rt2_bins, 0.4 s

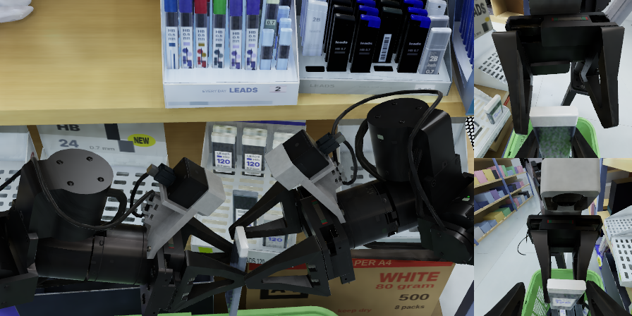R 98 -12 192, -24 95 -20, 96 21 -18, 63. L 99 6 167, 9 -94 -33, -97 -16 18, 32. Camera -251 9 717, 67 -1 -74, -1 -100 1

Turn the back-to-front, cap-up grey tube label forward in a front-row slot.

0 128 127 128 127 128 128 106 128 128 128 128 128 128 179
